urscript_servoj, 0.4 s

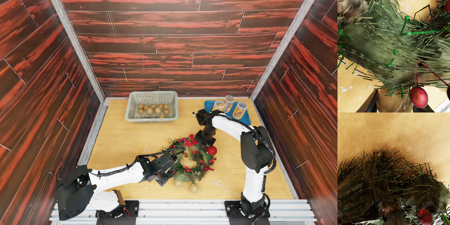R joints 25 113 85 -67 -14 63, 296 -121 67, -18 17 -97, -62 -79 -3, 0. L joints -59 75 39 -34 -5 -13, 148 88 55, 24 -24 -94, -71 -70 0, 47. Camera -126 55 892, 64 1 -77, 0 -100 -1
servoj([0.4436, 1.9677, 1.4801, -1.1631, -0.2386, 1.0965]) # right
rq_move(255) # right
servoj([-1.0338, 1.3068, 0.6729, -0.5972, -0.0787, -0.2213]) # left
rq_move(124) # left

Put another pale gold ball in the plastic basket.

servoj([0.4423, 2.0163, 1.4331, -1.0966, -0.1988, 1.0910]) # right
rq_move(253) # right
servoj([-1.0178, 1.1713, 0.9316, -1.0128, -0.1096, -0.2616]) # left
rq_move(140) # left
